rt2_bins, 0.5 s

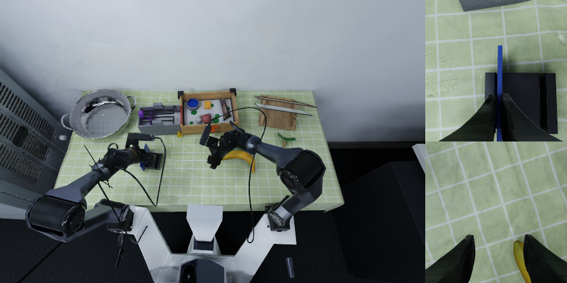R 231 -43 82, 9 33 -94, 95 -30 -1, 40. L 243 247 78, 46 -6 -89, -10 -99 1, 4. Camera -142 -29 938, 46 -2 -89, 0 -100 2

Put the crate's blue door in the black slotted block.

0 133 70 126 128 127 57 153 128 128 128 129 128 128 208
